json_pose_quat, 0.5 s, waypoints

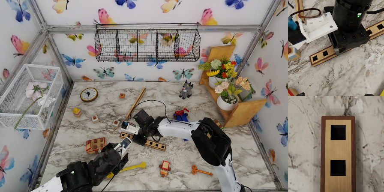R 305 108 19, 16 47 -87, 95 -32 0, 31. L 174 157 172, 73 -34 -60, -59 -75 -30, 54. Camera -120 62 867, 65 0 -76, -1 -100 0
{"right": {"position": [0.305, 0.108, 0.019], "rotation": [0.149, -0.785, -0.564, -0.210], "gripper": 0.031}, "left": {"position": [0.174, 0.157, 0.172], "rotation": [0.011, 0.819, -0.357, 0.450], "gripper": 0.054}}

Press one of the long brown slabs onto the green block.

{"right": {"position": [0.289, 0.097, 0.059], "rotation": [0.159, -0.793, -0.560, -0.180], "gripper": 0.016}}
